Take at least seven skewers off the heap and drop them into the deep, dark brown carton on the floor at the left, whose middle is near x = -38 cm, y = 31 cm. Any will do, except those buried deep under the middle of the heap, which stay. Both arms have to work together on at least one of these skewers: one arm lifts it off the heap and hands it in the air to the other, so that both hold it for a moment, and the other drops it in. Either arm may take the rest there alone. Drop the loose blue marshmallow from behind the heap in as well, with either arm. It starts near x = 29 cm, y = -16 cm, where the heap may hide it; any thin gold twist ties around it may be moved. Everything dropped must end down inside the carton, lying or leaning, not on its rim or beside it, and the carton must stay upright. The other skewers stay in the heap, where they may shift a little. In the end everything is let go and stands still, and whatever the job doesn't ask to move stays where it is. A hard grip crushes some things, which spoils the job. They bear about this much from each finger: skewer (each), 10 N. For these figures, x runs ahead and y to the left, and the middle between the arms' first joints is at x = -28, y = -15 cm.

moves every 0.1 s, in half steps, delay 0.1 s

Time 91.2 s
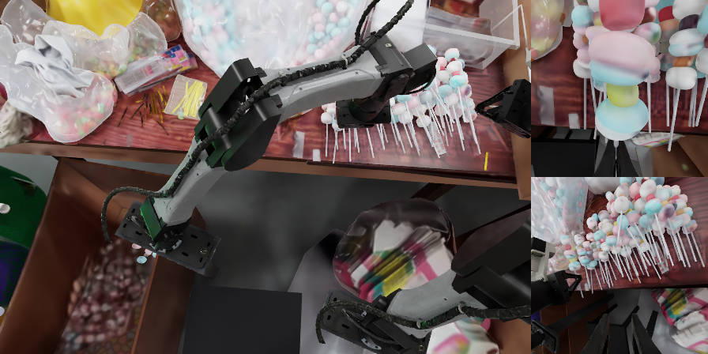C569 R598643338473582551588542478022 L549680349506598521600494499003

hold
L497498503
L486496517500494500500
L469490533501488497500
L445484557501480497500
L420478578499470498500
L399474593501462497500
L377474596499456498500
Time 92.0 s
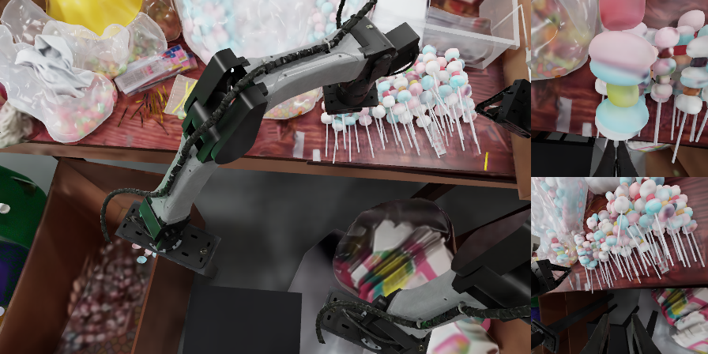C569 R598643338473582551588542478022 L541677359505597523599492510003

L358474593499452498500
L340470591499446498500
L320468582499442498500
L304468569499438496500
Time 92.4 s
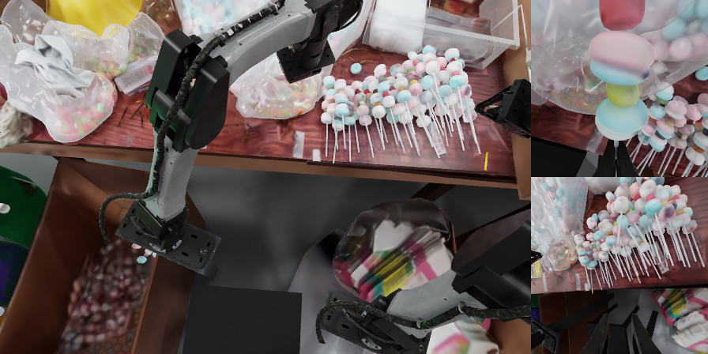C569 R598643338473582551588542478022 L517671376501597526592489537003

L289470550497434497500
L280472528497432497500
L277474506497430497500
L277480478497428497500
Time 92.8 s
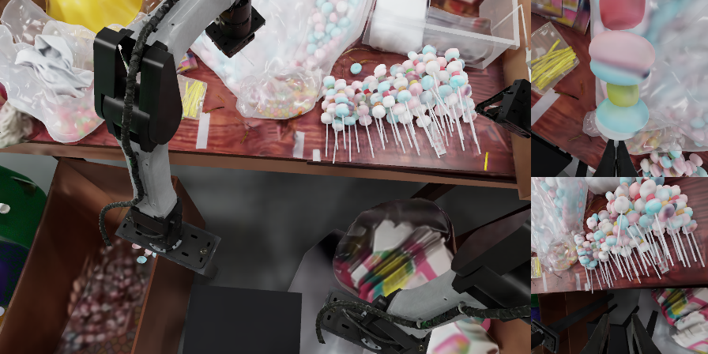C569 R598643338473582551588542478022 L482664386493596527572486568003

L282482456498426494500
L292486434498426494500
L307488414498426494500
L324492396498426494500
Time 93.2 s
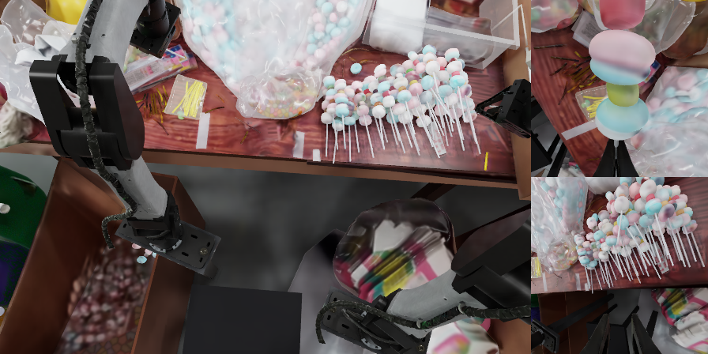C569 R598643338473582551588542478022 L444659380483595525536482592003

L343496382500428494500
L363502371500428494500
L384504365500430494500
L405508364500434494500
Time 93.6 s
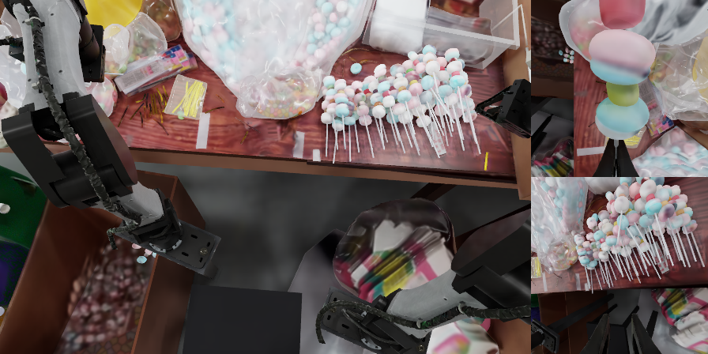C569 R598643338473582551588542478022 L415656361475595519495479598003

L426510366500436494500
L444514371500440494500
L460514380502444493500
L473518389502448493500
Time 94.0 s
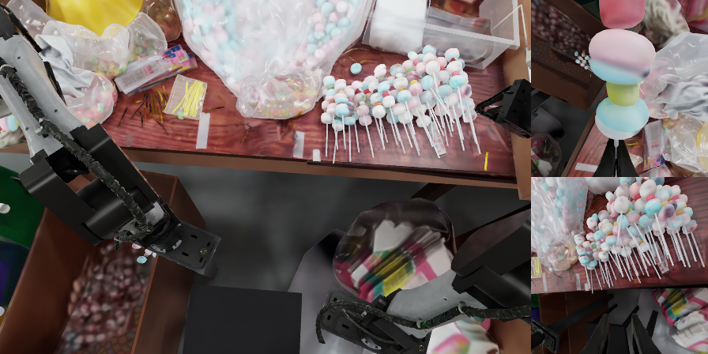C569 R598643338473582551588542478022 L401655339469594511460476588003

L485518400502454493500
L494518414501458491500
L499518429499464492500
L503518444499472492500
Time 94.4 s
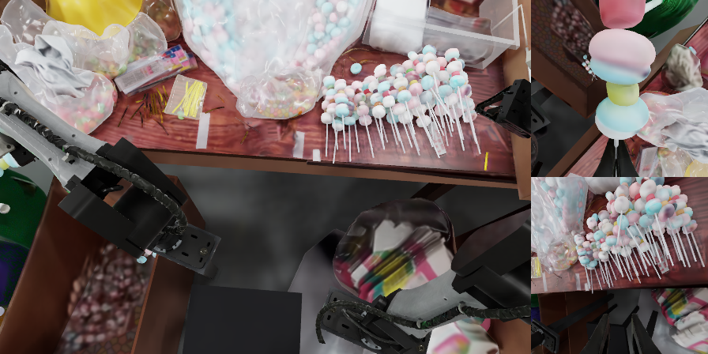C569 R598643338473582551588542478022 L397656322466594505438474574003

L506518458499480492500
L506516473499486492500
L505514488499492492500
L505514496499496492500
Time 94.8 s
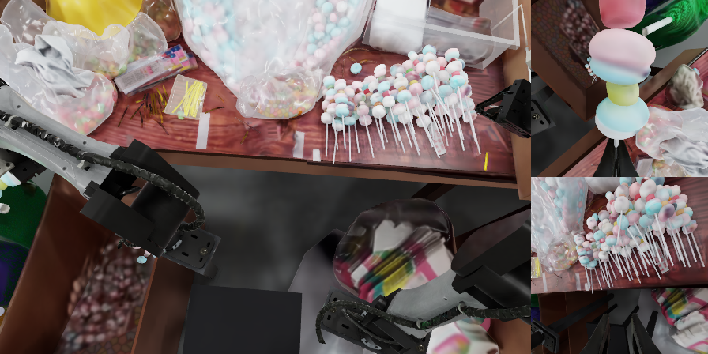C569 R598643338473582551588542478022 L397656316466594501430473566003

L506514498499498492500
L506514498499498492500
L506514498499498492500
L504512499498500492500
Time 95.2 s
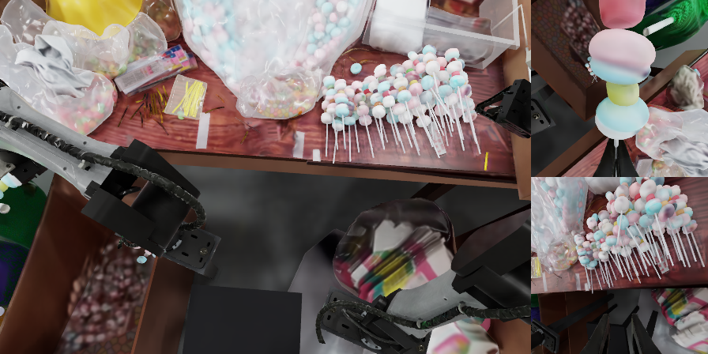C569 R598643338473582551588542478022 L397657315466594501429474565003

L502510499
L502508499
hold
hold
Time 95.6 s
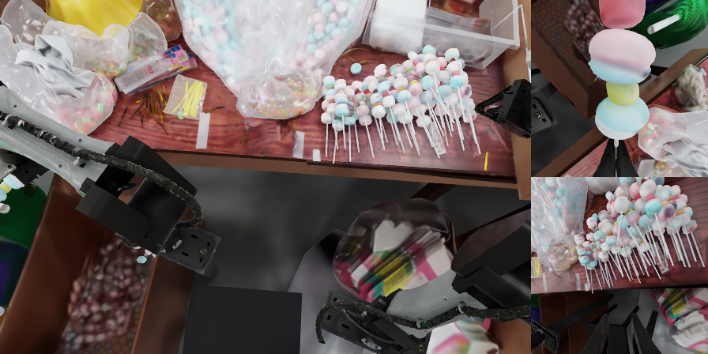C569 R598643338473582551588542478022 L398658315469595501428476565003

hold
hold
L500500500500500500520
L498500501500500500520
L498500501500500500511
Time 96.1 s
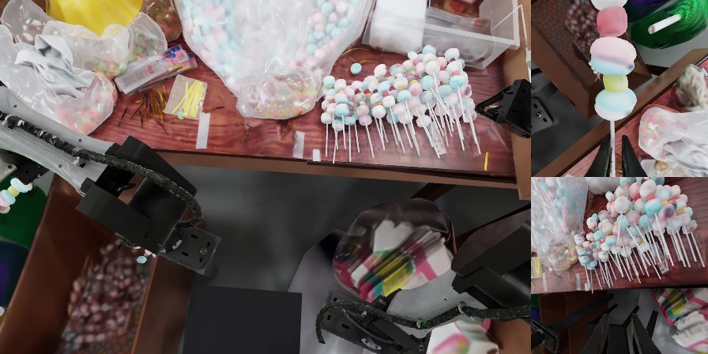C569 R598643338473582551588542478022 L398658315469595501428476565016

hold
hold
hold
hold
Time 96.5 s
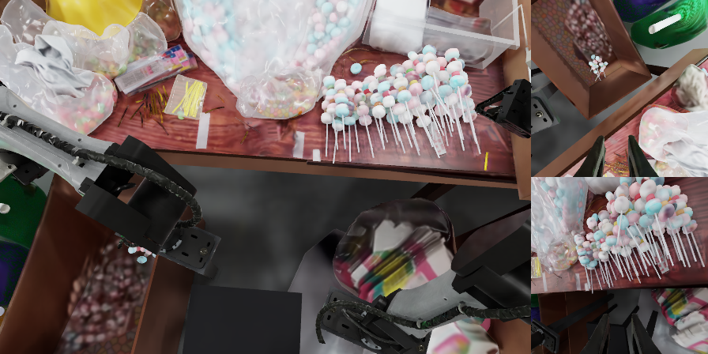C569 R598643338473582551588542478022 L398658315469595500428477565022

hold
hold
hold
L499498504
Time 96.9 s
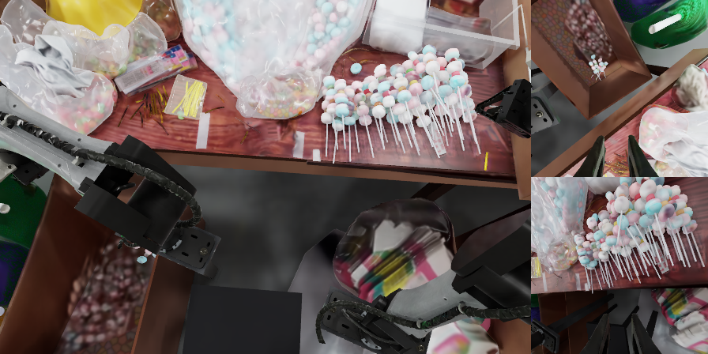C569 R598643338473582551588542478022 L398658315470595500428477565022

L500496513500506500500
L500494525500512500500
L499490544498520501500
L499484563498530501500
L502480579499538503500
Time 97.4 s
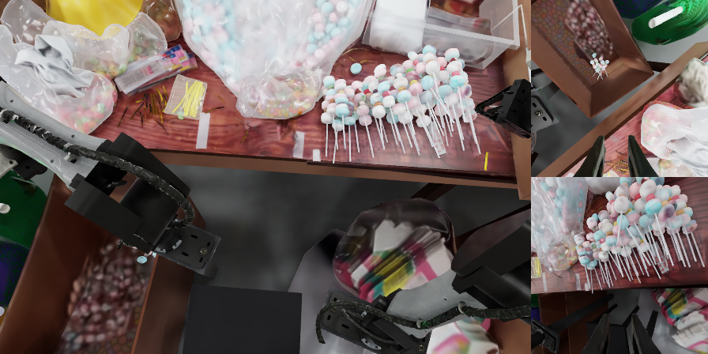C569 R598643338473582551588542478022 L398659319471596501431479570022

L508480590496544501500
L520480603496550501500
L530482614494556502500
L543484623492560502500
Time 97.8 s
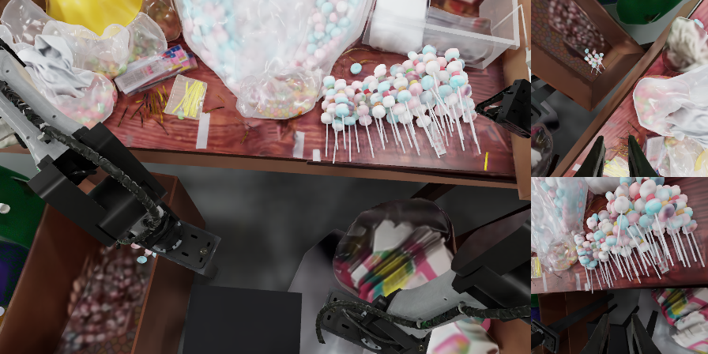C569 R598643338473582551588542478022 L400657334473596507450480584022

L560486630492564501500
L576490633490566503500
L597494633490570503500
L618500628489572504500
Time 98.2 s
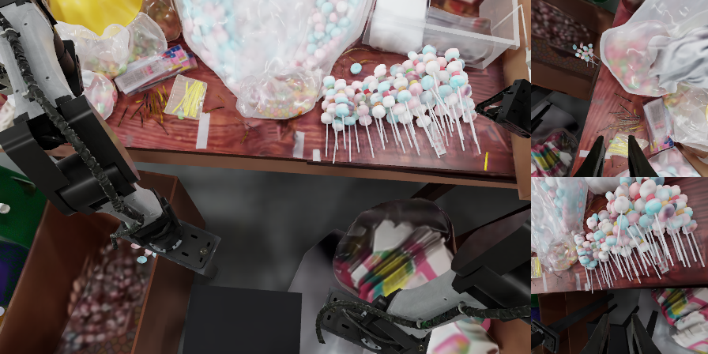C569 R598643338473582551588542478022 L411657357478597512483484597022

L639504622489574506500
L657508612490576507500
L675512596490576507500
L690516578490576509500
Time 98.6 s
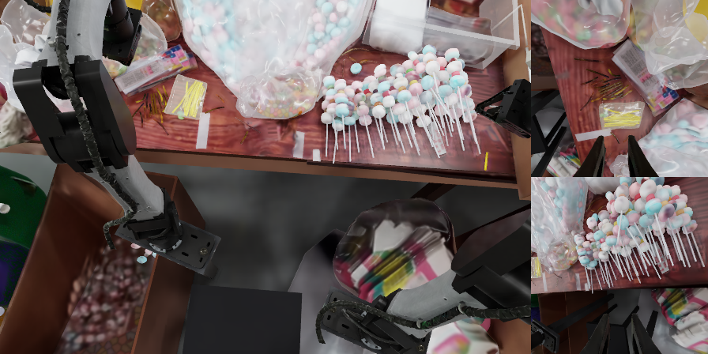C569 R598643338473582551588542478022 L436659377484597516525489596022

L703522557490576509500
L712528534491576511500
L716532511491576511500
L714534487493574513500
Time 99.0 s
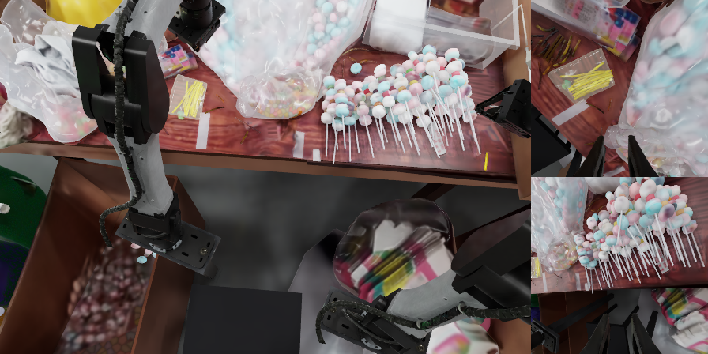C569 R598643338473582551588542478022 L472664387489598517564494577022

L707536466493570513500
L697538446495568512500
L683538434495564512500
L666540420498560513500
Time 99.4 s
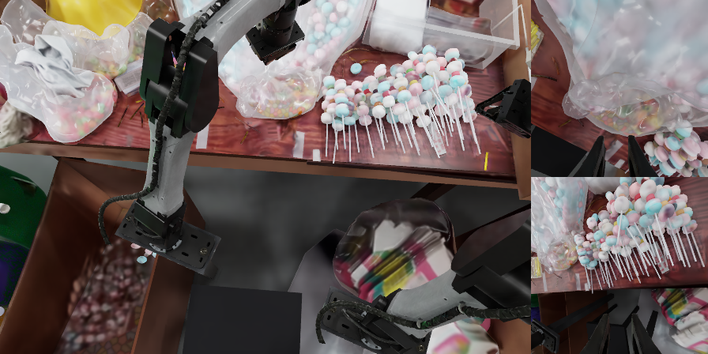C569 R598643338473582551588542478022 L509670381493598518589499546022

L647538416498554513500
L627536411500550513500
L608532416499544511500
L585528423501538510500
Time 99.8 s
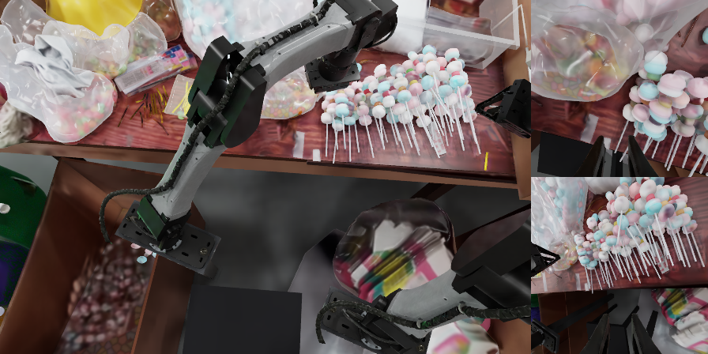C569 R598643338473582551588542478022 L535677366494598518599503517022

L565524435501532510500
L547518449502524508500
L528512468502516508500
L512506486502508506500
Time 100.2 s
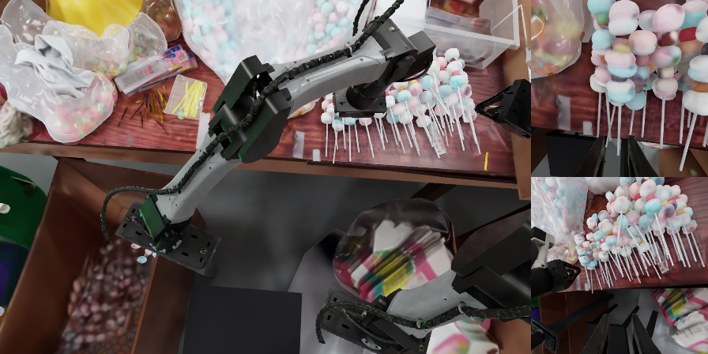C569 R598643338473582551588542478022 L546681354495598518600505500022

L502502499504504505500
L499502503504504505500
L496502501502504506500
L496502501502502506500
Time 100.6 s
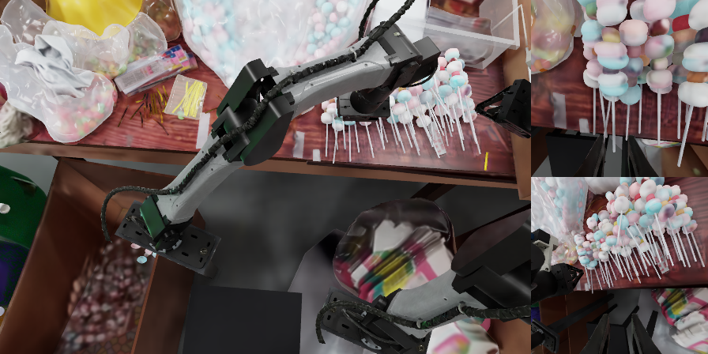C569 R598643338473582551588542478022 L548681353496598518600505498022

L496502501502502506500
hold
hold
hold
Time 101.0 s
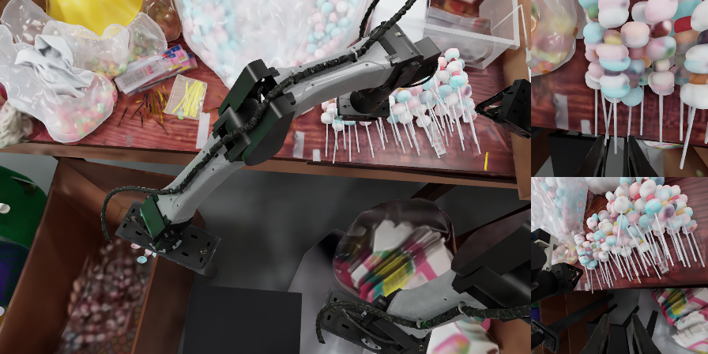C569 R598643338473582551588542478022 L547682353494598518600507498022

hold
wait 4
L499512496
L496524493
L494538495
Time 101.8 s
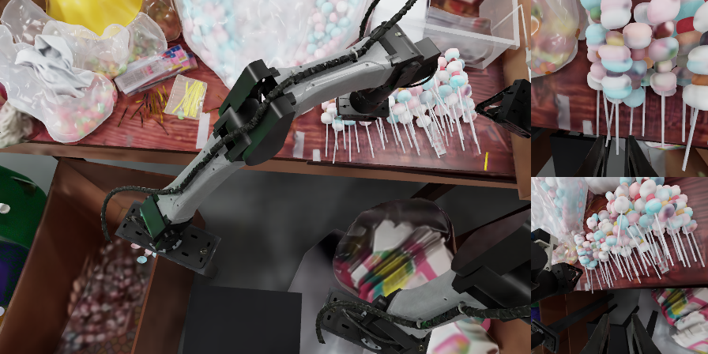C569 R598643338473582551588542478022 L547682353493598519600508498022

L498536501
L507520508504498492500
L509512510505498490500
L507508508504498492500
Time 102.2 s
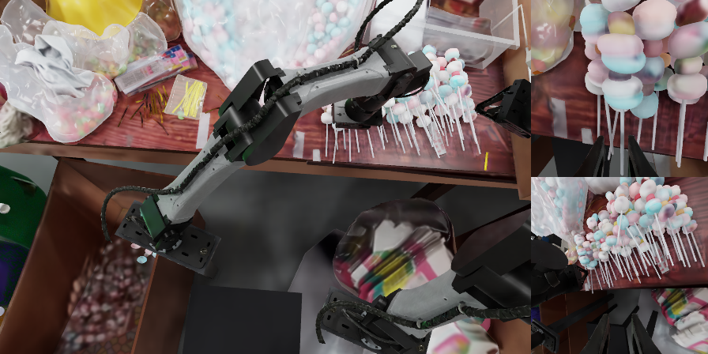C569 R598643338473582551588542478022 L545689353490598517599510497022

L504508505504498492500
L506504506504500492500
L504508505503500495500
L504502507503500495500
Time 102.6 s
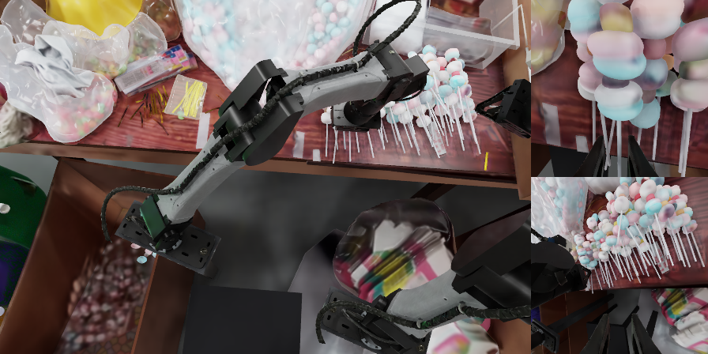C569 R598643338473582551588542478022 L545692353491598518599510497022

L502502506503498495500
L499502504
L499502504
L499498504
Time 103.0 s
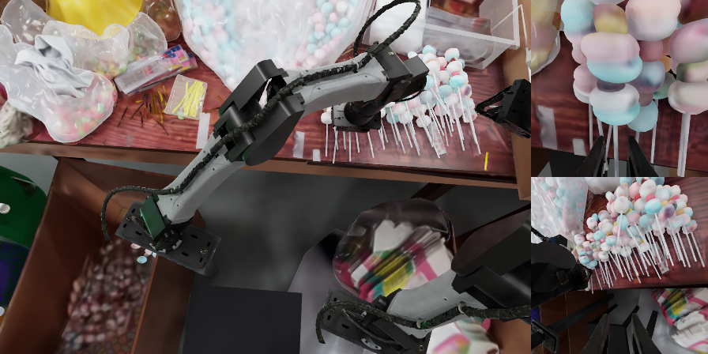C569 R598643338473582551588542478022 L546693353492598518600509497022

L499498504
L499498504
L499498504
L499496503
L499494503
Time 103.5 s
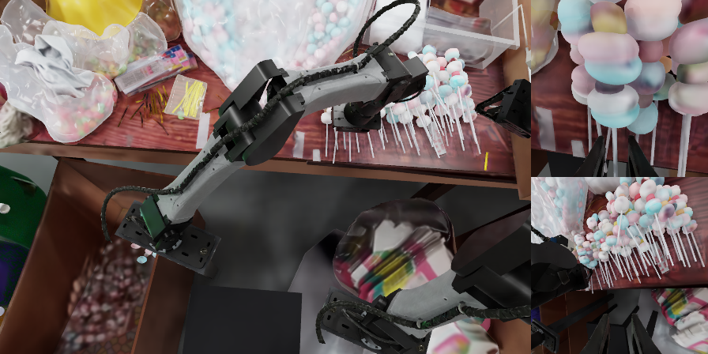C569 R598643338473582551588542478022 L546694353492598518600509497022

L499492504
L501490502
L501490502
L500488500
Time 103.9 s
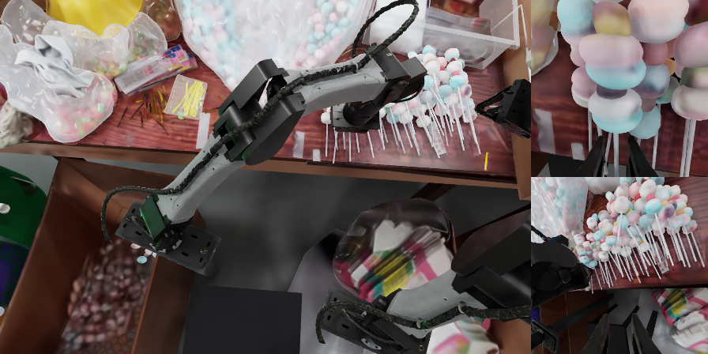C569 R598643338473582551588542478022 L546694354492598518600509498022

L502488499
L502490499
L500494500
hold
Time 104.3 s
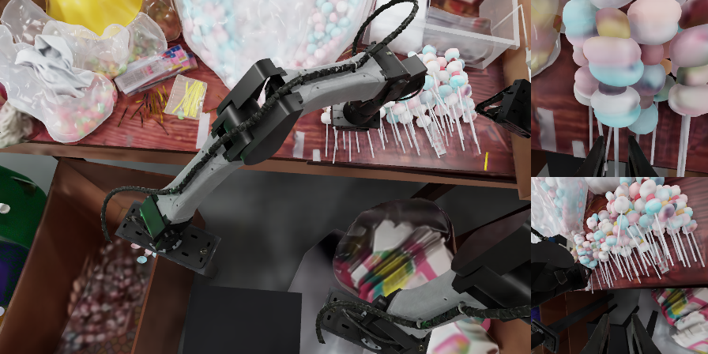C569 R598643338473582551588542478022 L546693354493598519600508498022

hold
hold
L500500500500500500484
L500500500500500500484
L500500500500500500493
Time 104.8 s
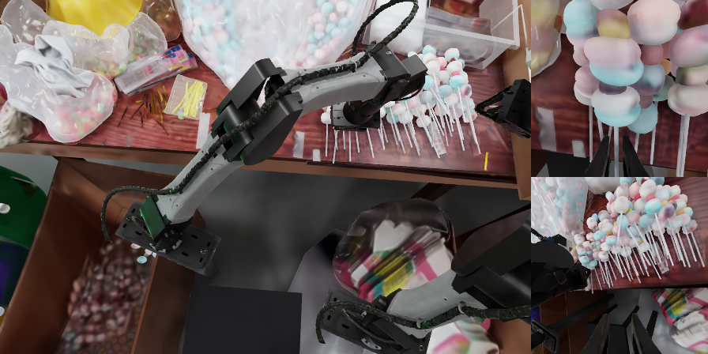C569 R598643338473582551588542478022 L546693354493598519600508498008

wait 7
L500490500
L500480500
L494458495501500497500
L492438494
